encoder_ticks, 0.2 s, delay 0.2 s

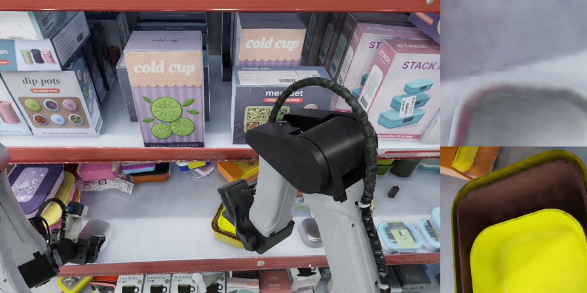R joints 32 126 35 41 25 65, 358 -89 113, 72 -4 -69, -48 -75 -46, 26. L joints 31 151 35 66 31 31, 333 332 34, 74 -16 -66, -20 -98 0, 79. Camera -84 -9 757, 73 -3 -68, -2 -100 1
2410,3484,2448,2517,2328,2791,26,2401,3762,2445,2795,2403,2404,79

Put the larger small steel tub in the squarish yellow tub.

2414,3410,2363,2681,2073,3102,44,2396,3743,2435,2779,2395,2392,61
